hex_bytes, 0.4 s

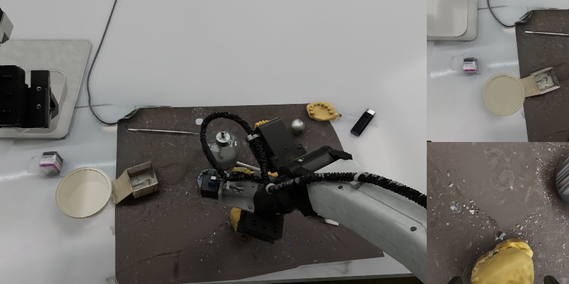R 57 660 233, -36 93 6, 20 2 98, 57. L -260 399 291, 1 89 46, 100 -2 1, 94. Camera 702, 0 86 51, 100 0 0

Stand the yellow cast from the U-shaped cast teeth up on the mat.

800800800800800800853800800800800800800000
